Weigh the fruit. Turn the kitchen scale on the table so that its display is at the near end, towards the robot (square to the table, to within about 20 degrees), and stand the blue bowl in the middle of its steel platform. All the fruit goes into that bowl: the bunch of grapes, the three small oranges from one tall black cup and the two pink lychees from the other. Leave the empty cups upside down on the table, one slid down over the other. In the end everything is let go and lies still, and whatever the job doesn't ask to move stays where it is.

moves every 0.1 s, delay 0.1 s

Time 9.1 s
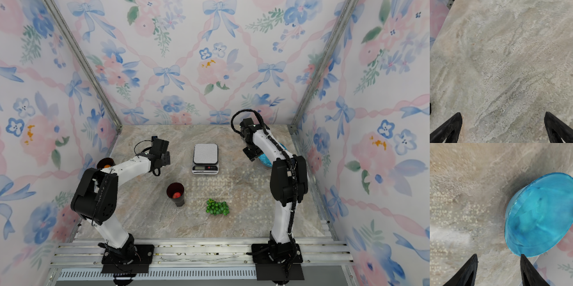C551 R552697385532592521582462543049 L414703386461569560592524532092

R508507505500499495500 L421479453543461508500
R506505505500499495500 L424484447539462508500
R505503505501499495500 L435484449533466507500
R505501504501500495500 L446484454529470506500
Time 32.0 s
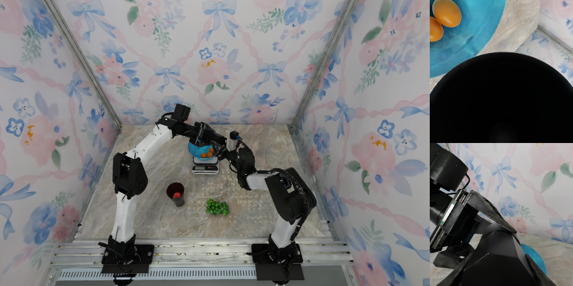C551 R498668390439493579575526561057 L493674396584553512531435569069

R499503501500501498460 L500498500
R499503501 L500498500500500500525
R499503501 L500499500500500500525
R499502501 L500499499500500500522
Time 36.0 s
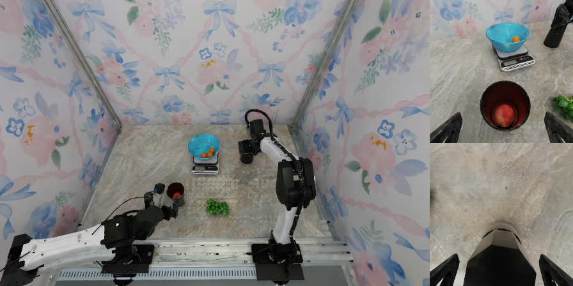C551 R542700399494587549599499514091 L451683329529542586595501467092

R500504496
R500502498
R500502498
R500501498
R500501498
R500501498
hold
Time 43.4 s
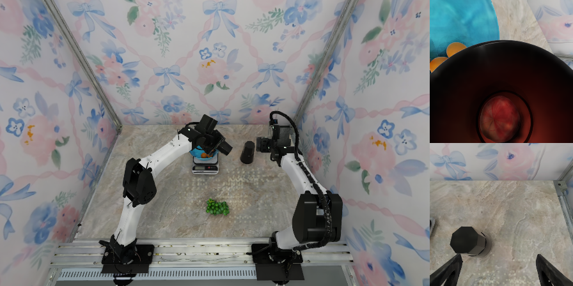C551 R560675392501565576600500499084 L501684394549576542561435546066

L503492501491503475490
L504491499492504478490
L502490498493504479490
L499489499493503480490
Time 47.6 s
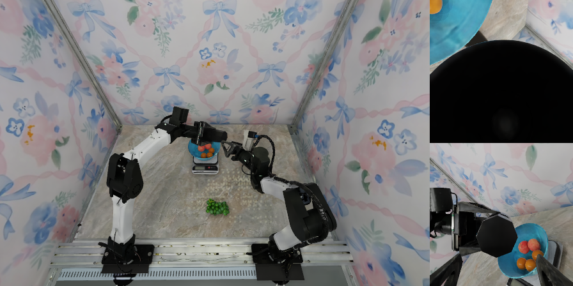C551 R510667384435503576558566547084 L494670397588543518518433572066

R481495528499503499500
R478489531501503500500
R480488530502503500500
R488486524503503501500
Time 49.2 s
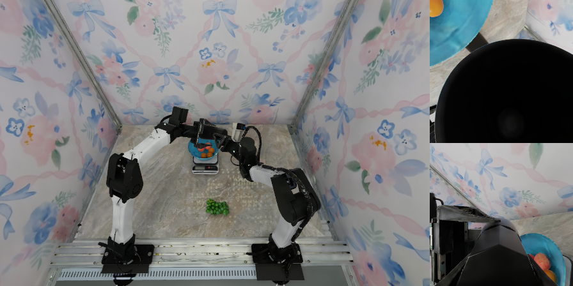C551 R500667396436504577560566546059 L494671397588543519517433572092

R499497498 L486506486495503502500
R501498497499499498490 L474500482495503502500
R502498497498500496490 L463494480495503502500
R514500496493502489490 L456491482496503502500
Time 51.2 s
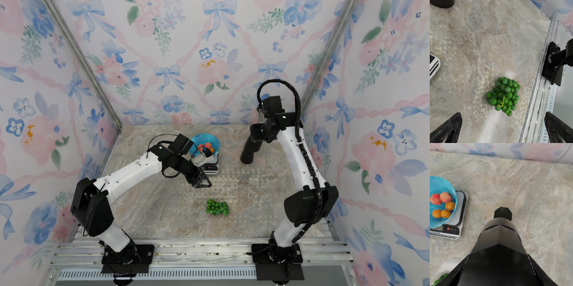C551 R544656384492585552599502512059 L489680342567574491533460415093

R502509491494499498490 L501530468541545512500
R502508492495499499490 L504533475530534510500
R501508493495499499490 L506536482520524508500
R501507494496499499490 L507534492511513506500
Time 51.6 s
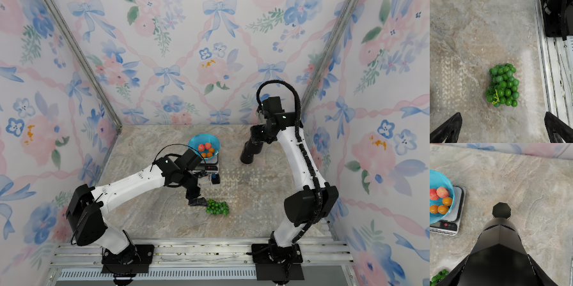C551 R545657382493586550599500513059 L491687328556582491494494400093

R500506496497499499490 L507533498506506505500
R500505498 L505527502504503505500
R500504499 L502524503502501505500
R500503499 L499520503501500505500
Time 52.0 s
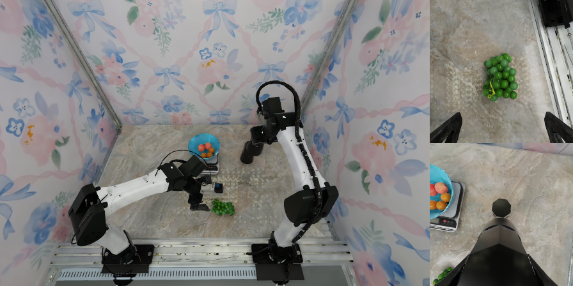C551 R545657381494588548599500514059 L493691326555583492485500401093

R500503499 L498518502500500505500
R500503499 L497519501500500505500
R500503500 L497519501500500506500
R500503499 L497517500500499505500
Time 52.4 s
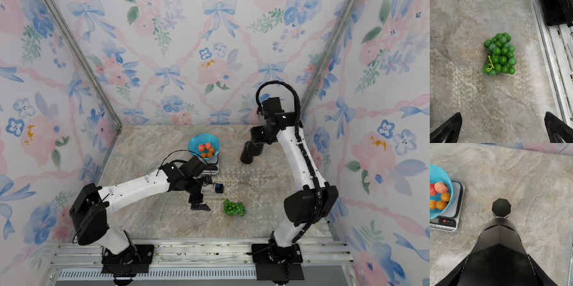C551 R545658381494588548599500514059 L493692327554584493485501401093

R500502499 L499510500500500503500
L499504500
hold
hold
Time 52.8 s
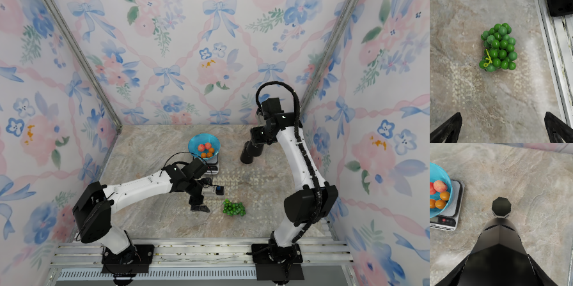C551 R545658381494588547599500514059 L493696327551586493485501401093

hold
R500502500498500500490
R501505500495500499490
R500505510494500499490
R499502522494500499490
R497494537499500499490
R497490543502500500490
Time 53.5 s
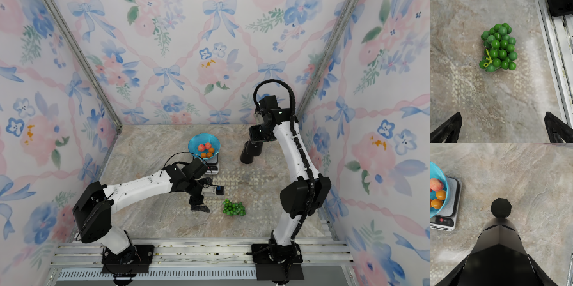C551 R544661386495591542599499514059 L493696327551586493485501401093

R497494536505500500490
R498500526506500501490
R500509510503500500490
R500513505
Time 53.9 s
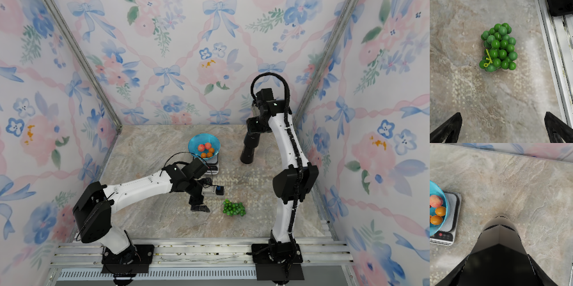C551 R543662397495590544599499514059 L493696327551586493485501401093

R501506502
R501491502505500501490
R500480502507500501490
R500478501507500501490
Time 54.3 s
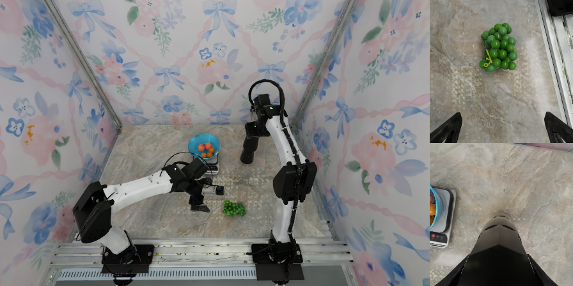C551 R543670397495591540599499514059 L493696327551586493485501401093

R500479501506500501490
R500479501506500501490
R500480501506500501490
R500483501505500501490
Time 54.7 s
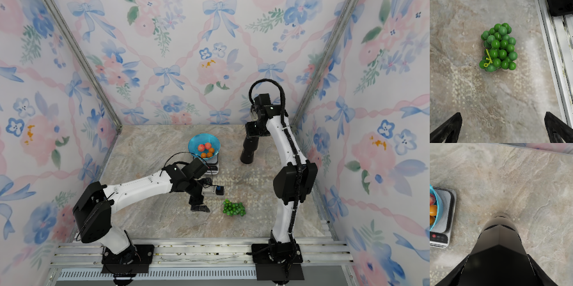C551 R543668397495591542599499514059 L493696327551586493485501401093

R500488502504500501490
R500495502
R500501502
R499503501
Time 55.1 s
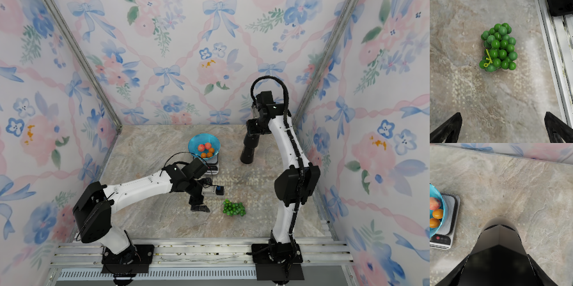C551 R543664397494589546599499514059 L493696327551586493485501401093

R499503501
R499503501
R499503501
R499503501
R499503501
R499503501
R500503501
R500503501
R500506502
R500509503498500499490
R500518504496500499490
R499527505493500499490
R498532507493500499490
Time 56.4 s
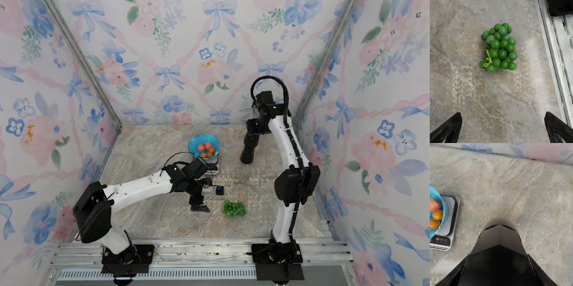C551 R543664398494589546599499514059 L493696327551586493485501401093

R498534508493500499490
R498526510498500500490
R498520512501500500490
R499522507503500500490
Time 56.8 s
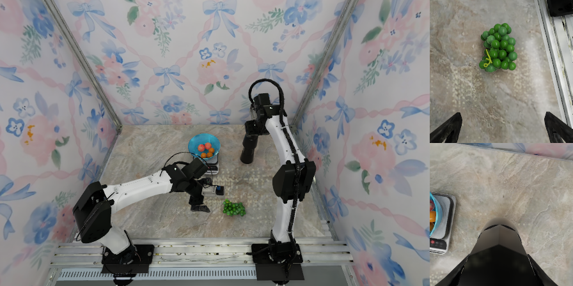C551 R543670401495590544599499514059 L493696327551585493485501401093

R499522502504500500490
R500529493500500500490
R501524488500500500490
R500514492
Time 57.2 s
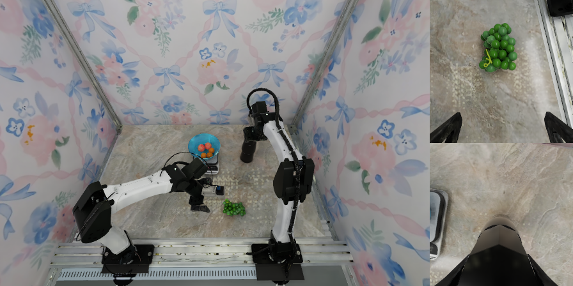C551 R543682401495591541599499514059 L493696327551585493485501401093

R500509493502500500490
R500503496502500500534
R500501495501500500534
R500501494500500500528
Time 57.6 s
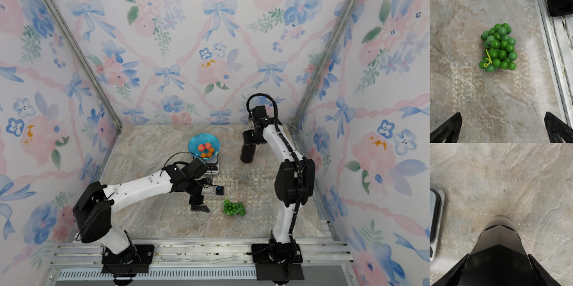C551 R543685400495590543599499514077 L493696327551585493485501401093

R501502492
R501502491
R501502490
R501501492
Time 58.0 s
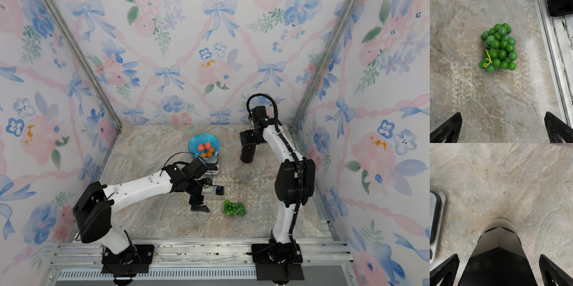C551 R543685400495590544599499514091 L493696327551585493485501401093

R500501494
R500502496
R500503496
R500503497
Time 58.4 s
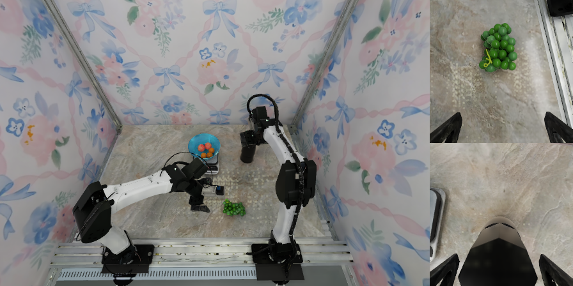C551 R543685399495590544599499514091 L493696327551585493485501401093

R500502498
R500501498
hold
hold
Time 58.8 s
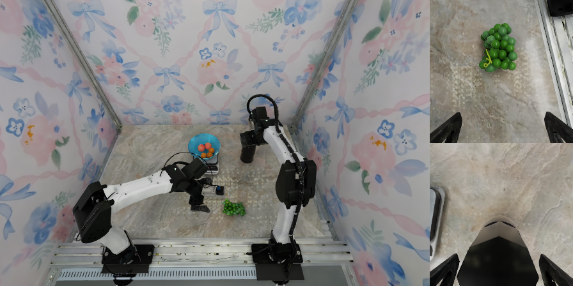C551 R543685399495590543599499514091 L493696327551585493485501401093

hold
hold
hold
R501494494498500500500 L502500498498499503500
R502489486496500499500 L503501496496498506500
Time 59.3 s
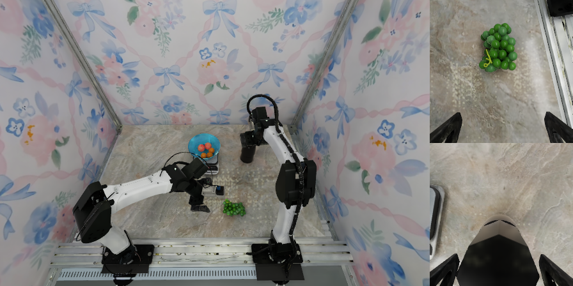C551 R543685398495591542599499514091 L493696327551586493485500401093

R502478481496500499500 L526491498498497505500
R502464480497500500500 L547482500500498502500
R505452485503501501500 L555485502503498498500
R508449488507502501500 L548495504504498496500
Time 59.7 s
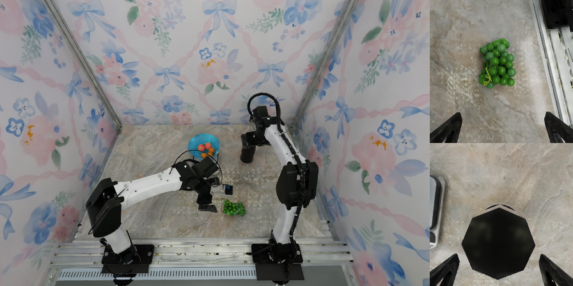C551 R544681393496593538599499514091 L503693326550586490483498401093

R521454476508506501500 L528508504503497499500
R535457465509509502500 L518511505503496500500
R542467459508512501500 L512505507503496499500
R540477458506512501500 L509499507504497498500
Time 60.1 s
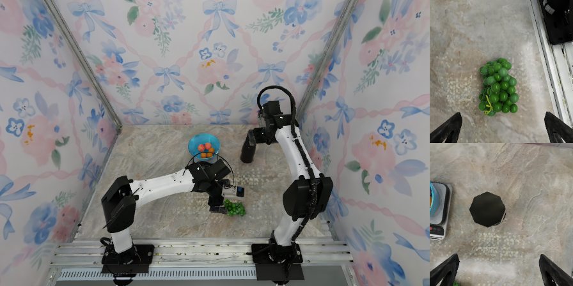C551 R551665385497588547600499508091 L512696324550586489483497402093

R522491476503507501500 L507497507504497498500
R509503492500504501500 L505498506503497499500
R500510502 L504498506503497499500
R499512504497501501500 L504498505503498499500
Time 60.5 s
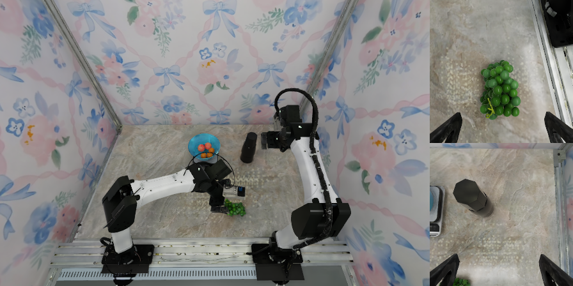C551 R560658376501585552600499500091 L513696325551586490483498401093

R499509505 L504499505503498499500
R499508505 L503499503
R499508505 L501499502
R499507505
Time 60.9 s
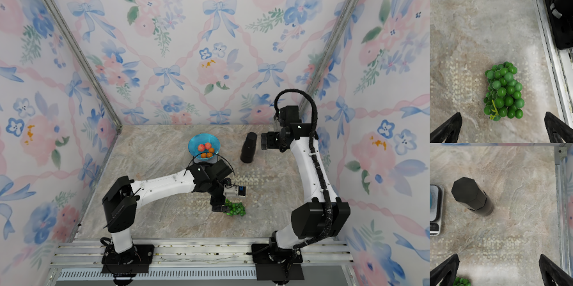C551 R560660376501586551600499499091 L514696326552585493485501401093

R499504504
R499501502
R499499502
hold
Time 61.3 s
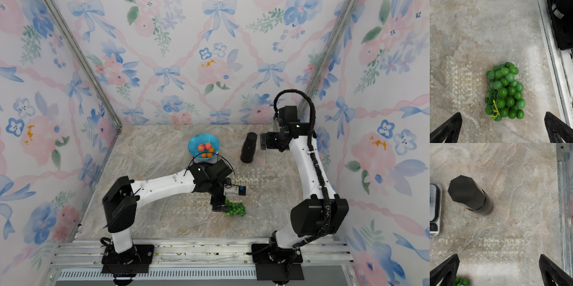C551 R560661376501587550600500498091 L514696326552585493486501401093

hold
hold
hold
hold
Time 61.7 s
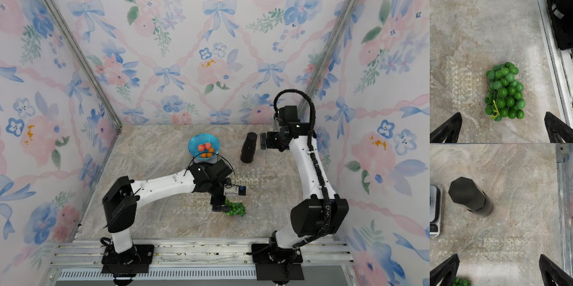C551 R560661377501587550600500499091 L514696326552585493486501401093

L504501503501499498500
L508502506503497495500
L507518503502495496500
L504534499501494499500
L506537497500496500500
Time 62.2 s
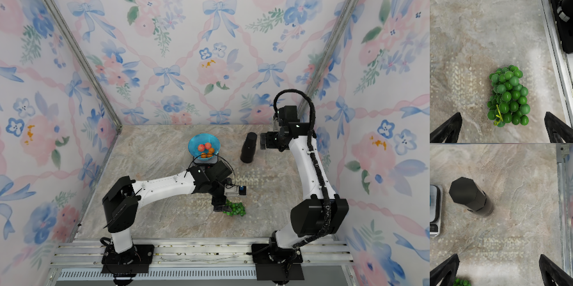C551 R560661377501587550600500499091 L515699327554584496488503401093

L511533499
L514532501
L512533500500499500500
L508532497499500502500
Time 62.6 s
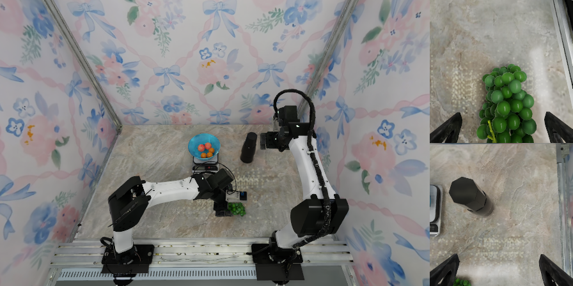C551 R560661377501587550600500499091 L517708326554584497490502401093

L504531496498500503500
L501522496499500503495
L499513497499500502495
L499508498500500502492
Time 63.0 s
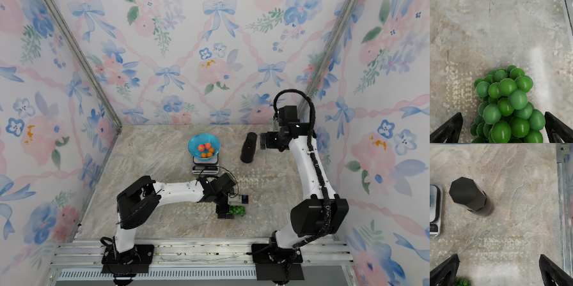C551 R560661377501587550600500499091 L519715325553585496490501401090

L498507498500500501492
L498507498500500501492
L498507498499500501492
L498506498499500502492
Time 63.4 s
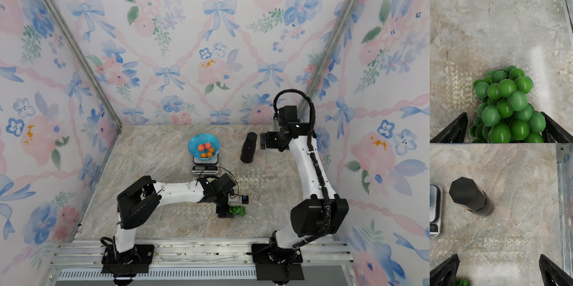C551 R560661377501587550600500499091 L519716325553585496490501401078

L499505499499500502492
L499504499499500501492
L499502500500500501492
L496498498499500502492
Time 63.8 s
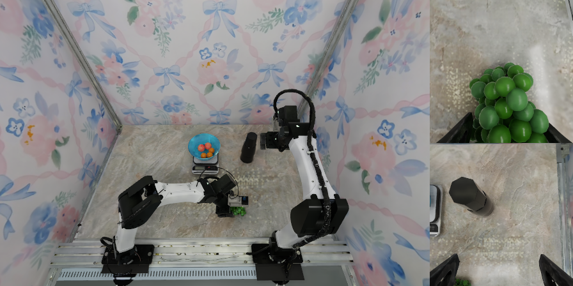C551 R560661377501587550600500499091 L519717325552585495490501401066

L493495496498500503492
L492479496498500503492
L491463497498499503492
L488450508498496503495
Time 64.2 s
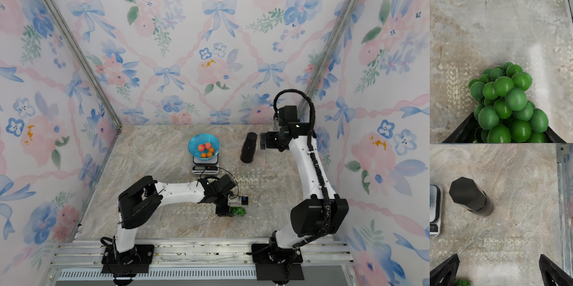C551 R560661377501587550600500499091 L518717324550587494490499401061

L488440521500493501495
L484439544501487499506
L477446562501482499500
L470453573500478500500
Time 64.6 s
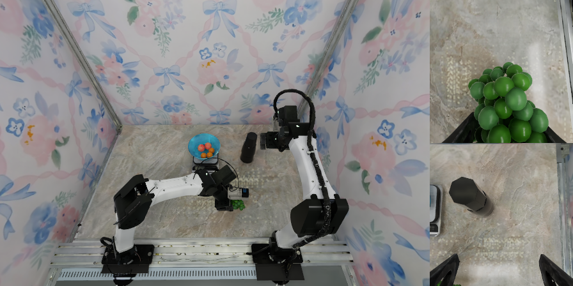C551 R560661377501587550600500499091 L516705330548588496496497400061

L469456573500478500500
L471457569500479498500
L472461566500480498500
L468466567500479498500
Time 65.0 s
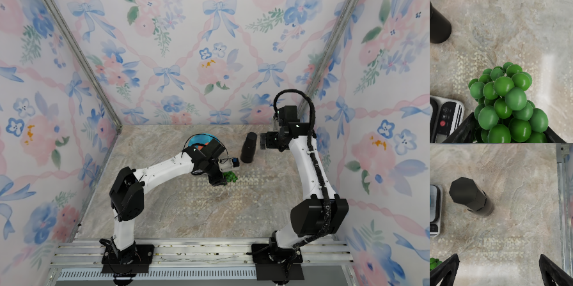C551 R560661377501587550600500499091 L507691355550586509520499402061

L466466569501478498500
L464468575503478496500
L465468579504478494500
L464476581506479493500
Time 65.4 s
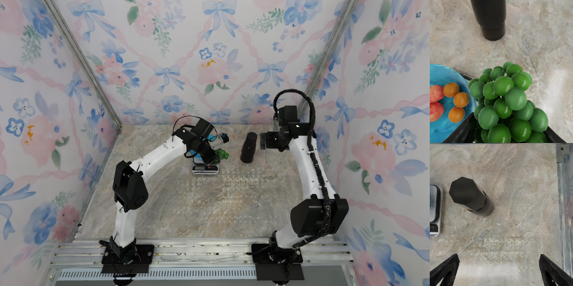C551 R560661377501587550600500499091 L498682379549584523542500409061

L464482582507479493500
L471496561505484495500
L479505542504489496500
L488511520502495497500
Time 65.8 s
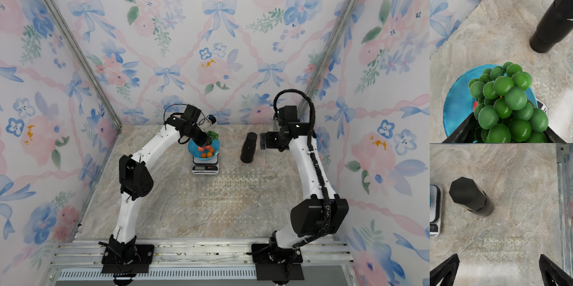C551 R560661377501587550600500499091 L486682402546581536560501420061

L496513509503498498500
L499507506503499498500
L499495506504500497500
L501481510506500496500
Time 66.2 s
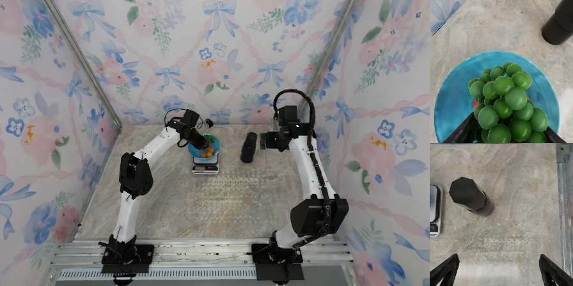C551 R560661377501587550600500499091 L484691403544583534562499422061

L501480509506500496500
L500481507506500497500
L500481508506500497500
L501482506505500497500
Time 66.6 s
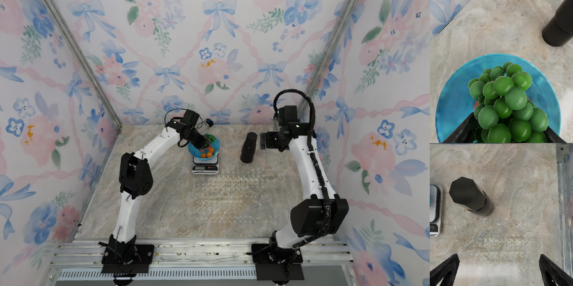C551 R560661377501587550600500499091 L484690404545582535562499422061

L501483504504500497500
L501484502503500498500
L500485502503500498500
L500486501503500498500
